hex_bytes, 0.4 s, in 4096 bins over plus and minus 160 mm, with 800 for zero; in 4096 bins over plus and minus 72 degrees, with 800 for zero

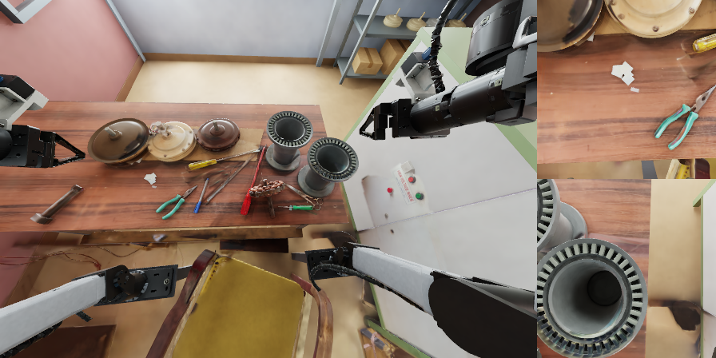R 274 272 252, -6 89 46, 100 2 9, 93. L -416 300 185, -2 92 39, 100 3 -1, 58. Camera 588, 4 91 42, 100 -5 0

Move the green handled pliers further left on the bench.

8008008008008008000006D6B16C4C7726D4A5161B
